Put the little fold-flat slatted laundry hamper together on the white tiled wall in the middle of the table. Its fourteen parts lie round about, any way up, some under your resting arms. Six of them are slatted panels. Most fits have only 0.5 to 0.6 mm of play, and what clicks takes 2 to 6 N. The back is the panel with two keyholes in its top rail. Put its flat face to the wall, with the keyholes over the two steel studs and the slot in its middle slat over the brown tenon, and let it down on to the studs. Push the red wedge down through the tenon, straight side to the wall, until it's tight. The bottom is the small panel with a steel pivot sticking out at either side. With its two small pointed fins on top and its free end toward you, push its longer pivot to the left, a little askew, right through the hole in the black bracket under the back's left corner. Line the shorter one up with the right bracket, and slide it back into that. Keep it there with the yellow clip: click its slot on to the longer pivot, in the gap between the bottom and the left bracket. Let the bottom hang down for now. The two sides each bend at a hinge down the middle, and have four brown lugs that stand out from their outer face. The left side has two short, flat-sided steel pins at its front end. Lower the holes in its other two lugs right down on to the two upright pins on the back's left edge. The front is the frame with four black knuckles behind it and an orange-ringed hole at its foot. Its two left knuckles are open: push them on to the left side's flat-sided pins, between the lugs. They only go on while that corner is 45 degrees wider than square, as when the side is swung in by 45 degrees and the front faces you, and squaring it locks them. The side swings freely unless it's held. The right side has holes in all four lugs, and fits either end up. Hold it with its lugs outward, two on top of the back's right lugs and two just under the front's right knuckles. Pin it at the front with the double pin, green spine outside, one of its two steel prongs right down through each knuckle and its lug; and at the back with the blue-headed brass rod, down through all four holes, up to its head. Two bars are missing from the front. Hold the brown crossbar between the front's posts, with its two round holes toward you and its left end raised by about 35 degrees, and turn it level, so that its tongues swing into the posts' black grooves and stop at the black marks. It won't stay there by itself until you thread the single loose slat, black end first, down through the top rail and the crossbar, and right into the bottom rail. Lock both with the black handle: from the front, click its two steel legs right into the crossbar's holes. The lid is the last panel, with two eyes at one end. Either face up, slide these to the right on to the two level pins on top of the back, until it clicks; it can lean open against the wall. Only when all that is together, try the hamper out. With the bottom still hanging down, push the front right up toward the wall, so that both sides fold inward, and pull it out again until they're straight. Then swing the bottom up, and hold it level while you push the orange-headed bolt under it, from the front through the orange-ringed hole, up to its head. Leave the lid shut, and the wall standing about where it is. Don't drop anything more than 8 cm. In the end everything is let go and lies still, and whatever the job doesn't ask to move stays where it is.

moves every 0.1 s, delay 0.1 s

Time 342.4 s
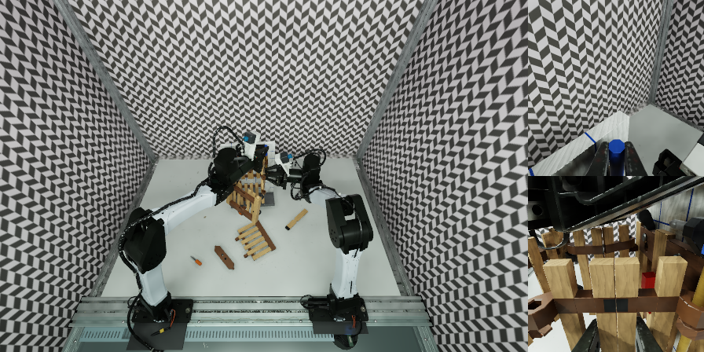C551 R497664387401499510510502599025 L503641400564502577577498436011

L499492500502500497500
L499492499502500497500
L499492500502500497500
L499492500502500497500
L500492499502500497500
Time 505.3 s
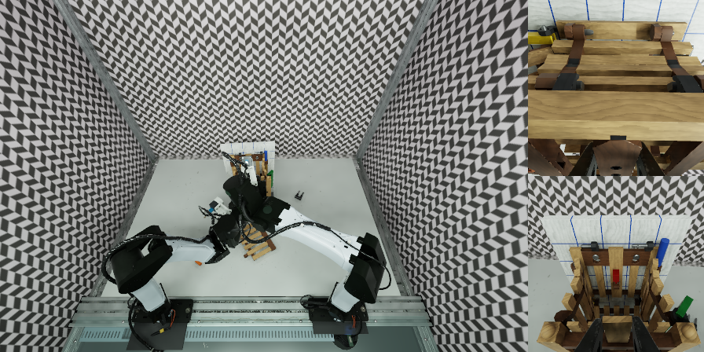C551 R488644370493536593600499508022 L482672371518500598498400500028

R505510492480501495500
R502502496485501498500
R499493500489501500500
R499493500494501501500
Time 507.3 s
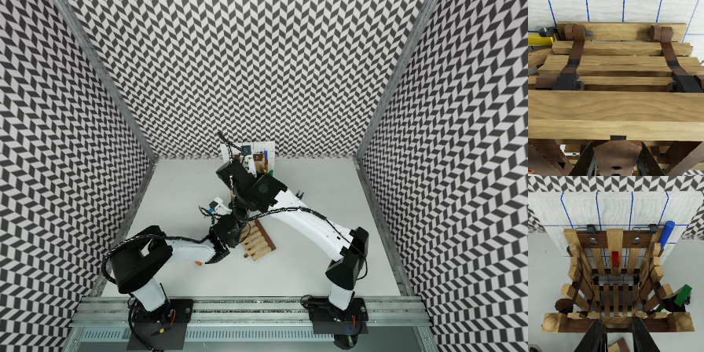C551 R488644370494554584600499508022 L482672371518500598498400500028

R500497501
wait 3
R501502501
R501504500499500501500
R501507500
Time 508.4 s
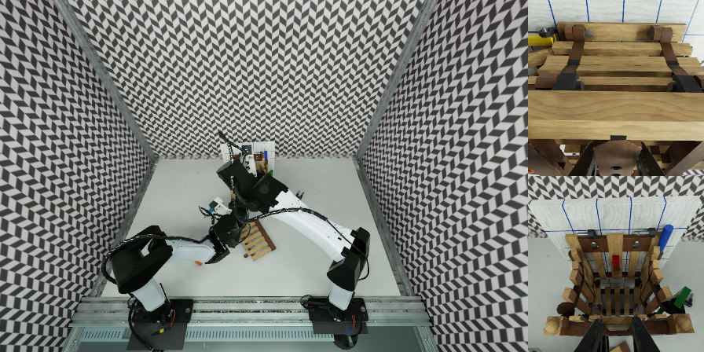C551 R488643370494552585600501507022 L482672371518500598498400500028

R500518498497499498500
R500518498496499498500
R499518498496499497500
R499518498495499497500
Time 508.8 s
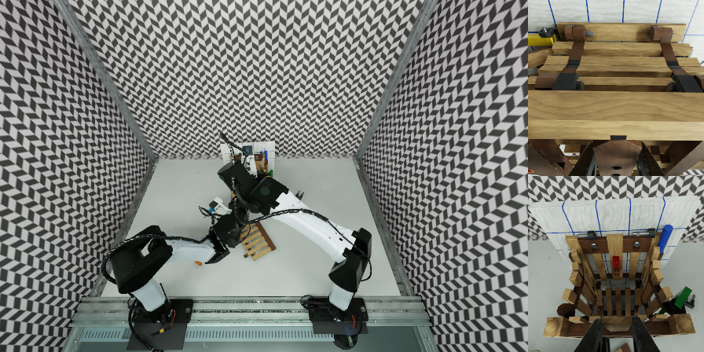C551 R488643371493551586600502507022 L482672371518500598498400500028

R499518498495499497500
R500518498495499497500
R500518498495499497500
R500517498496499497500
R500517498495499497500
R500515498496499497500
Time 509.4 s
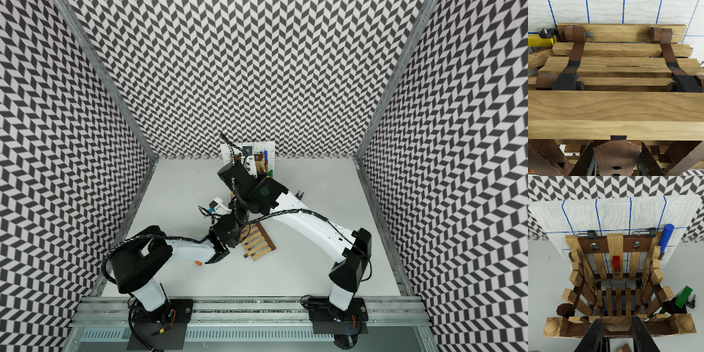C551 R488645371493551586600502507022 L482672371517500598498400500028

R500511498496499497500
R500505499498499498500
hold
R501498499
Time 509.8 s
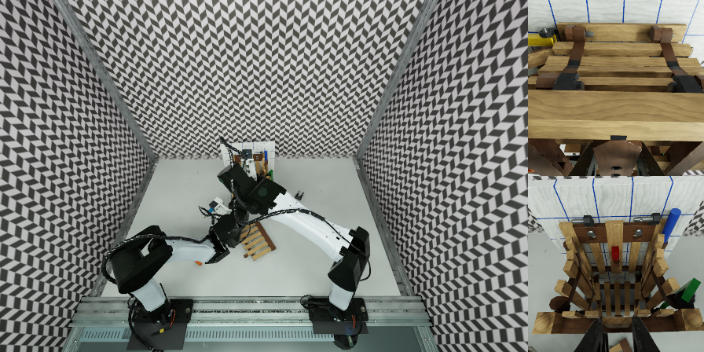C551 R488648370494554584600500507022 L482672371518500598498400500028

R500498499
R500498499
R501497499
R500497499
R500497499
R500497499
R500497500
R500497500
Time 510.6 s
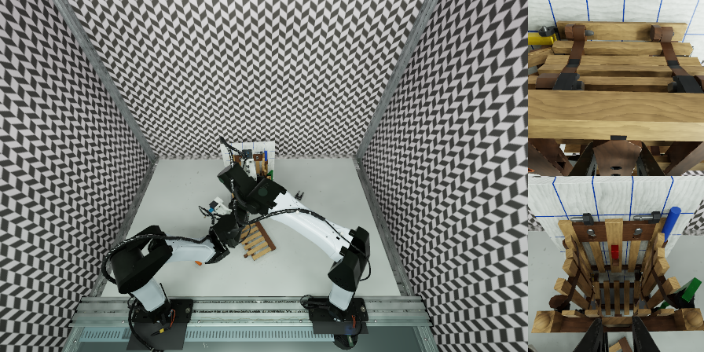C551 R488648370494554584600500507022 L482672371518500598498400500028

R500497500
R500497500
R500497501
R501501501
R501504501500501501500
R500508501
R500511500499501500500
R500514500
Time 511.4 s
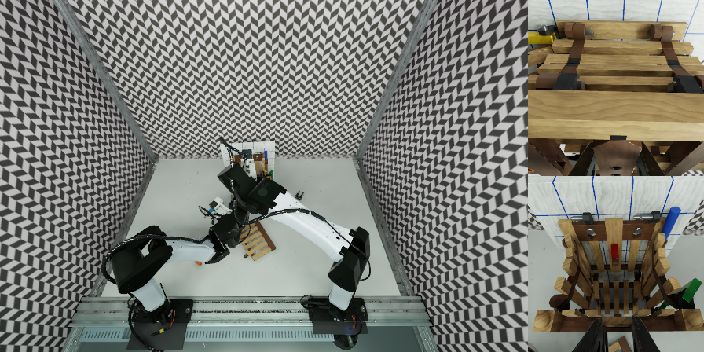C551 R488649370494555583600499507022 L482672371518500598498400500028

R500515500
R500515500
R500515500
R501515500
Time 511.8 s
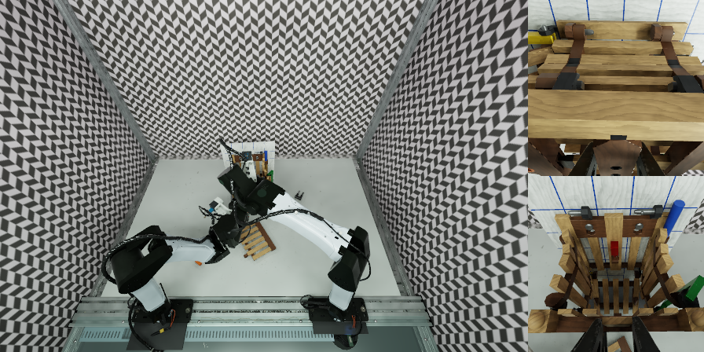C551 R488651370495555583600499507022 L482672371518500598498400500028

R501514500
R500510499
R500508499
R500508499
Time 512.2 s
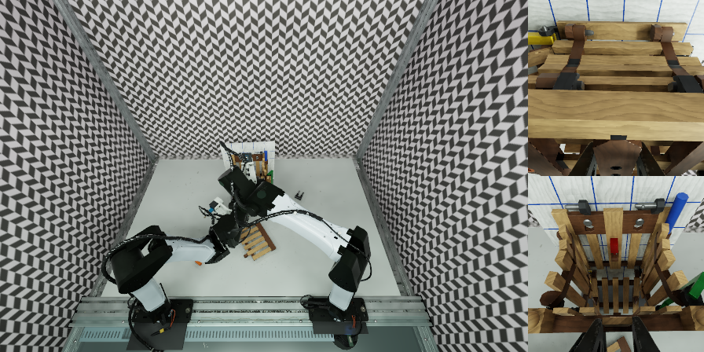C551 R488652370495555583600499507022 L482672371518500598498400500028

R501508499
R501508499
R500507499
R500502500
R500502500
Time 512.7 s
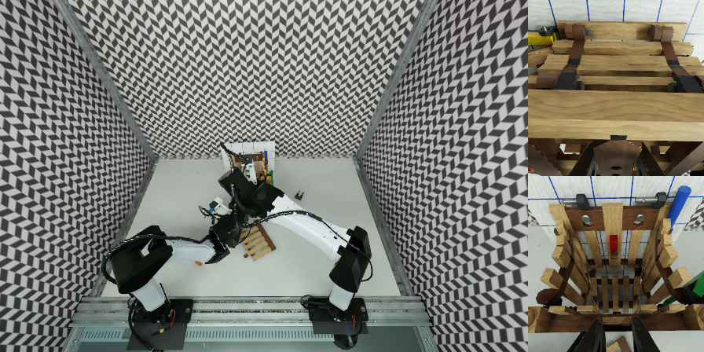C551 R488654370495555583600499507022 L482672371518500598498400500028

hold
hold
hold
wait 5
R499500499500499500514 L499499501500500500514
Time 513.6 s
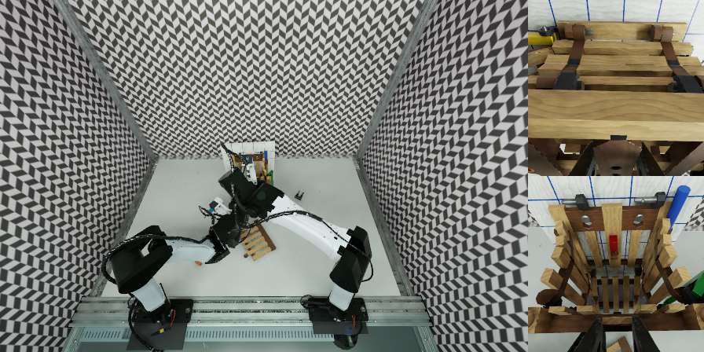C551 R488654370495555583600500506022 L482672371518500598498400500028

R498499499500499500510 L499499501501500500510
R498497499501499500505 L500496500
R497490501 L503493499503501498500
R498490502 L502493500
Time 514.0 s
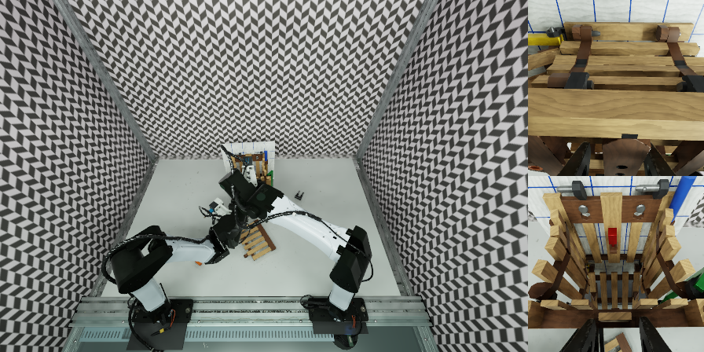C551 R488656370495557582600498507033 L482674371518502598499400502039

R499490502 L502493500
R503488497501501500500 L500493495
R506485491500502498500 L499493489
R507479486500502498500 L497494482
R506473484 L498494478
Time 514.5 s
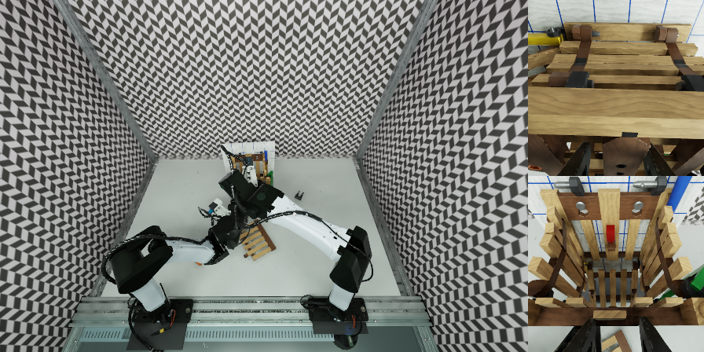C551 R489656367497559581600497507033 L481674369518500598497400501039

R505470486503502499500 L499494478
R506472490504502500500 L500494484
R504473494505502502500 L499484490503499497500
R502475497506502502500 L498473494506498493500
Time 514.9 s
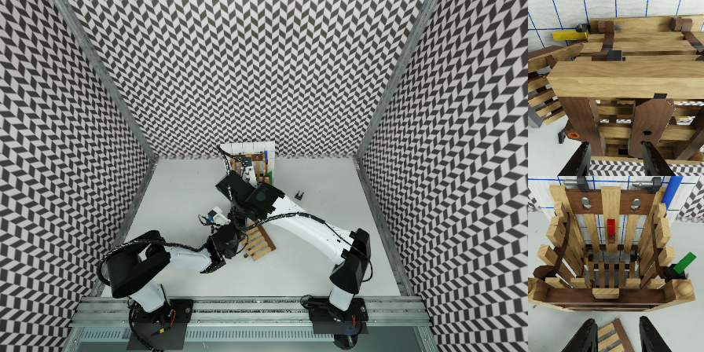C551 R490653363497561579600495507033 L481680363520507598505400506039

R500472498506502504500 L498469494507498492500
R499469498507501505500 L498468494507499491500
R499470498507501505500 L498468494507499491500
R499473498507501504500 L499467494507499491500
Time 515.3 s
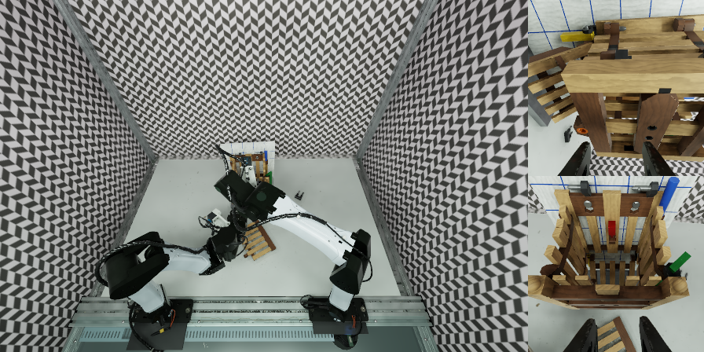C551 R489650362496560580600496508033 L480680361519507598506400507039

R499472499507501504500 L500468495507499491500
R500473500507502504500 L500469497507499491500
R501475501506502504500 L499469498507499491500
R502479501506502503500 L499469499507499491500
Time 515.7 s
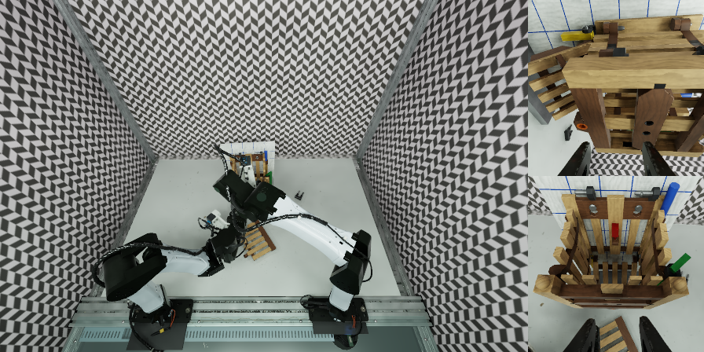C551 R488648362495559580600497508033 L480680360519508598506400507039

R501480502506502503500 L500469499508499491500
R501481502506502503500 L500468499508499491500
R501481502506502503500 L501471500507500491500
R501483502505502503500 L501476501506500493500
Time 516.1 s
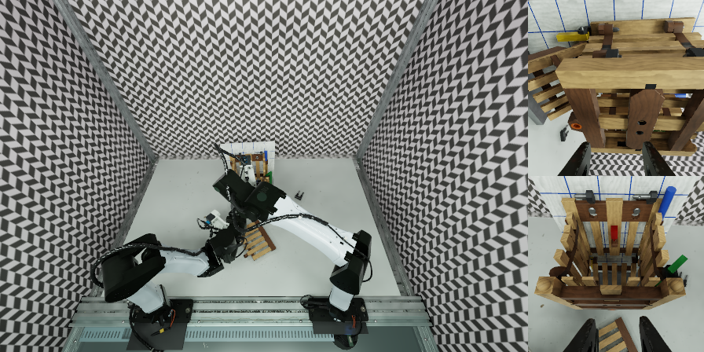C551 R489647362496558581600497507033 L480677360519504598502400504039

R500486501504501503500 L501483501504500495500
R500491501503501502500 L502490501503500497500
R500495500 L502494501
R500496500 L501498501
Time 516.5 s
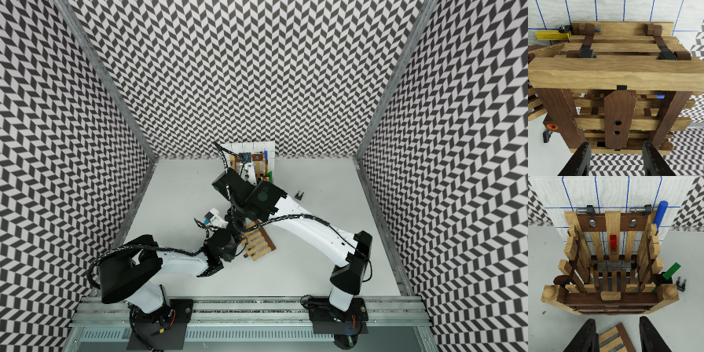C551 R489644362496555583600498506033 L480672360518499598498400500039

R500497500
R500498500 L501503500
L501503500
L501503500
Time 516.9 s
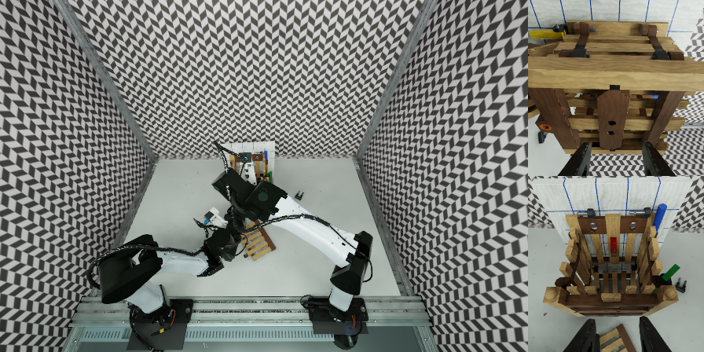C551 R489643362496555584600499506033 L480672360518498598497400499039

L501503500
L501503500
L501503500
L501503500
L501503500
L518515493495507508525
L535528485492514515525
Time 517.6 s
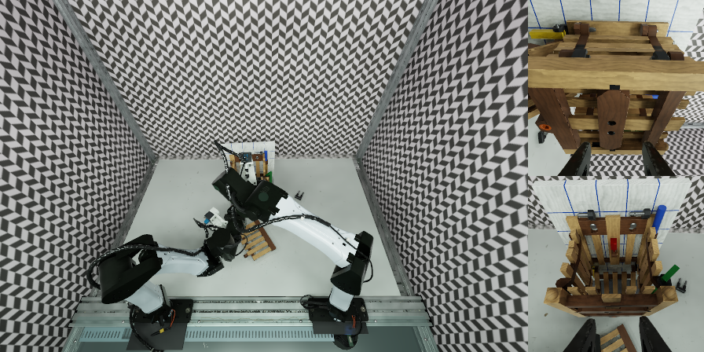C551 R489643362496555584600499506033 L480672360519499598498400500050

L557539472490524527513
L571547462489531537500
L576548453491537545500
L574547447493539550500
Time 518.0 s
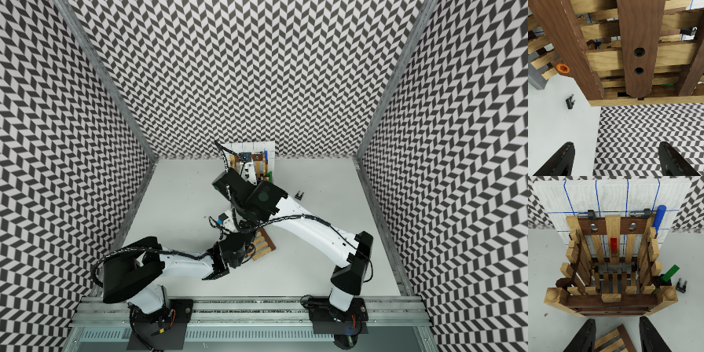C551 R489643362496555584600499506033 L501680350542515589525403505063

L565545442497542555500
L558544438501544558500
L547540439505546559500
L538537441509548558500
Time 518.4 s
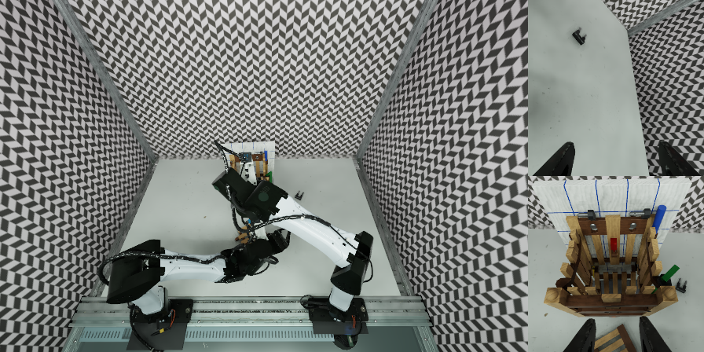C551 R489643362496555584600499506033 L524686332563540567565426484063

L529531454513547556500
L524526465516547553500
L524523501519538545500
L524522530521530538500
